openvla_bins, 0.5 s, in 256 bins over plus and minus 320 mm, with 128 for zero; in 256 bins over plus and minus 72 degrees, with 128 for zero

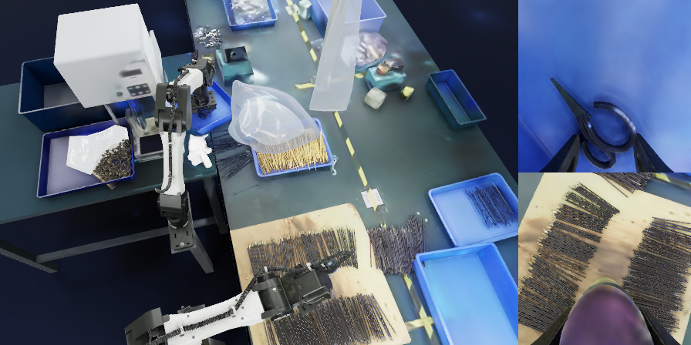R 139 299 880, 45 15 88, 56 72 -41, 57. L -227 -249 1354, -7 36 93, 95 -25 17, 49. Camera 1087, 0 -48 -88

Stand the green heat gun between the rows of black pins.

128 129 128 128 128 128 46 128 128 128 128 128 128 15
